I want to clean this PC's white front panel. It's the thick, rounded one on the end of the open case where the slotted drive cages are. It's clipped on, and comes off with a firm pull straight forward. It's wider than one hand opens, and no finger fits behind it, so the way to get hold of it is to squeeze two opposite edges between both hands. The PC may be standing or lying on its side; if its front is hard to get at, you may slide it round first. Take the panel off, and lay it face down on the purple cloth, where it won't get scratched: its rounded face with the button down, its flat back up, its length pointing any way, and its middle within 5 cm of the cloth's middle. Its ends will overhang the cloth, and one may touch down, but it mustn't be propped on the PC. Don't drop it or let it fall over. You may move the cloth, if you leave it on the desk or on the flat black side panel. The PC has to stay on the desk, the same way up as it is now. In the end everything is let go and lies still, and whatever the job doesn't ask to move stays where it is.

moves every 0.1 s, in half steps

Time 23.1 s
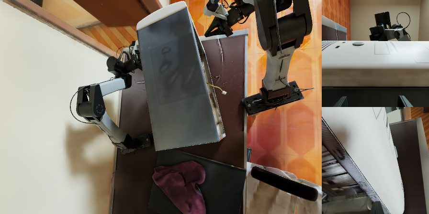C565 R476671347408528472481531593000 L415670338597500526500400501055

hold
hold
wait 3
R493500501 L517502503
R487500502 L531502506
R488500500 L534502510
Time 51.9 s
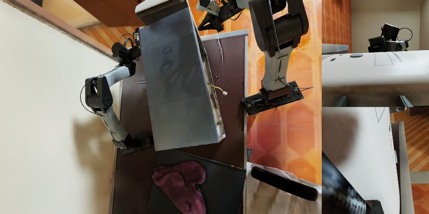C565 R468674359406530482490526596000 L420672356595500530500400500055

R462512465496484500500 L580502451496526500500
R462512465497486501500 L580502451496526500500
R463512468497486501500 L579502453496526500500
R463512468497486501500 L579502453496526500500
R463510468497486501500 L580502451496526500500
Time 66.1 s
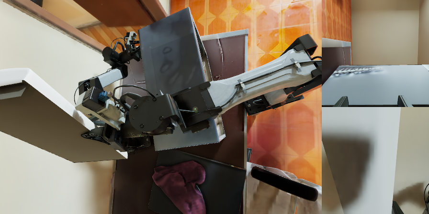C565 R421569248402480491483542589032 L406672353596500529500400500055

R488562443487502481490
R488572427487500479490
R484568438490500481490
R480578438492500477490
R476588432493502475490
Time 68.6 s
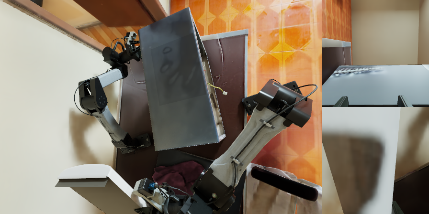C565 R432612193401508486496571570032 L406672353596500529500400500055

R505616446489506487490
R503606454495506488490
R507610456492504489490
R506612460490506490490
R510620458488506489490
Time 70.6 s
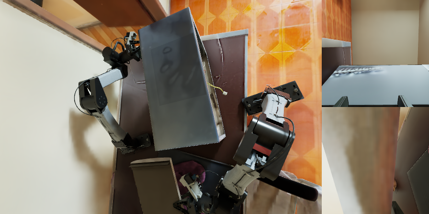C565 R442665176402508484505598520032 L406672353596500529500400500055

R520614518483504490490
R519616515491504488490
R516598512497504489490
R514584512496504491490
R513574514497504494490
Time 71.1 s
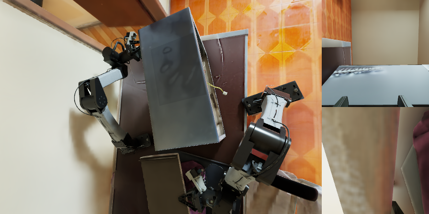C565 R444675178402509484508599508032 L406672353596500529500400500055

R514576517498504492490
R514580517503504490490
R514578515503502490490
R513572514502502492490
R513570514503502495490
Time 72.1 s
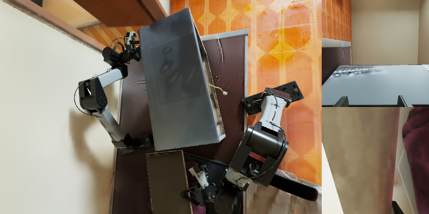C565 R445680180402509484509600500032 L406672353596500529500400500055

R511554509510502494490
R510554510510502494490
R508548509510502494490
R504528509506502497490
R500508504
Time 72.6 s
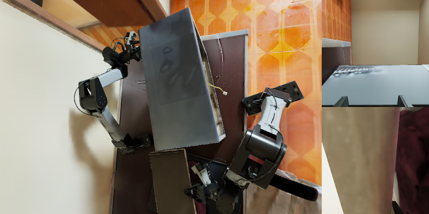C565 R447687181402512484512599504032 L406672353596500529500400500055

hold
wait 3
R504502497
R506506494
R509510492
R509512492
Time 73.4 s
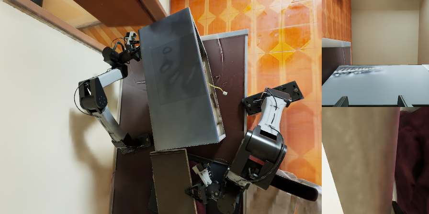C565 R448689181402513485512599505032 L406672353596500529500400500055

R508510491
R507506488
R507506488
R505502487
R501500489
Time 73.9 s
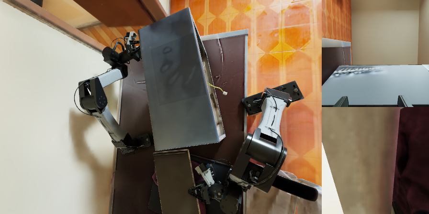C565 R450692180402514485513599507032 L406672353596500529500400500055

R499500490494502503490
R496500491494502503490
R496506491
R496508491
R496508491
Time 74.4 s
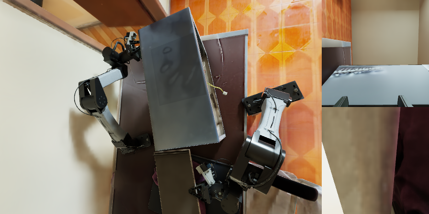C565 R450694180402512485512599504032 L406672353596500529500400500055

R496514491
R496518491
R498522492
R498526492
R498532492
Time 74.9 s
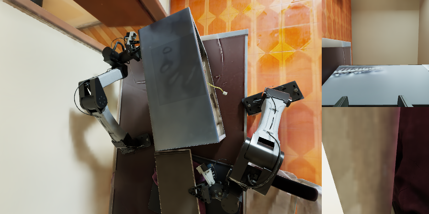C565 R450694180401510486510599502032 L406672353596500529500400500055

R499536493505496496490
R499540493506494497490
R501546494507494495490
R501548494507494495490
R500500500500500500490
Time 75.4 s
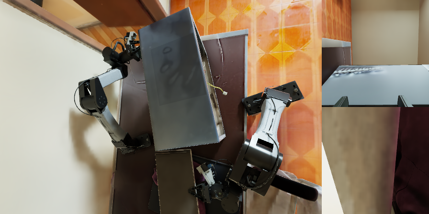C565 R449694179401509487509600499032 L406672353596500529500400500055

R500500500
hold
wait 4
R501496498501498498516
R501488498501498498516
R512488500500498500514
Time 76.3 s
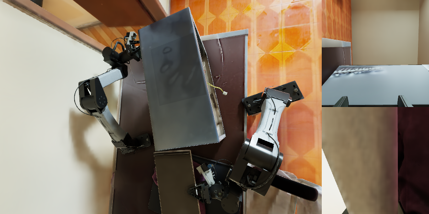C565 R449694180401508488509600499046 L406672353596500529500400500055

R522492501
R541492505
R556490506
R559486506
R552482506
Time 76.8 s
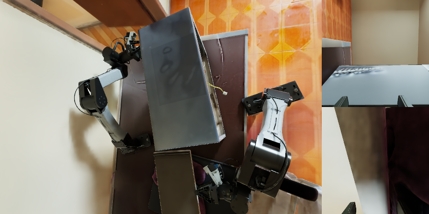C565 R458694180401509486509600501046 L406672353596500529500400500055

R541478509
R531478510
R531468510
R535460511
R526462508
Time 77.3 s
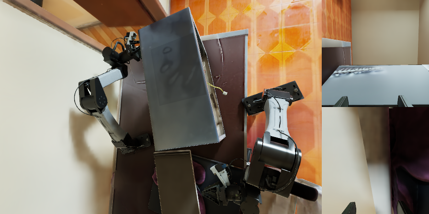C565 R466691181401509486509600500046 L406672353596500529500400500055

R515474506
R505488507
R502496508
R502494505
R503494504
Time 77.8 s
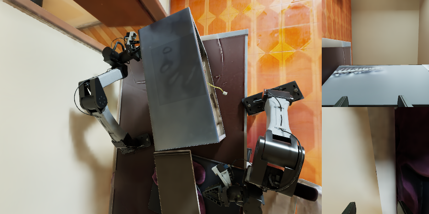C565 R467689181401508487508600499046 L406672353596500529500400500055

R501492503
R502492501
hold
hold
hold
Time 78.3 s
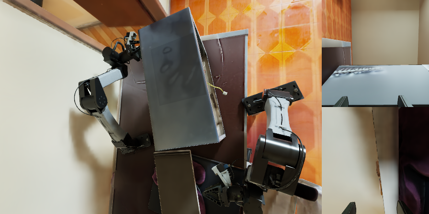C565 R467688182401508487508600499046 L406672353596500529500400500055

hold
hold
hold
hold
hold
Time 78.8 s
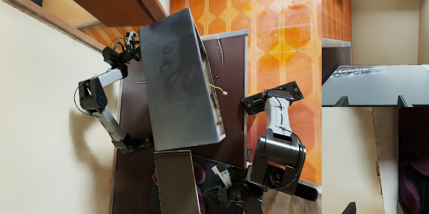C565 R467688182401508487508600499046 L406672353596500529500400500055

hold
hold
hold
hold
hold
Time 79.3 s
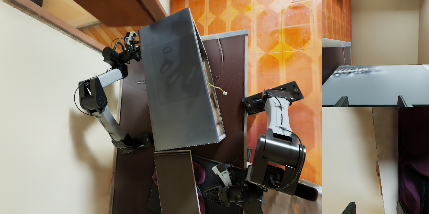C565 R467688182401508487508600499046 L406672353596500529500400500055

done
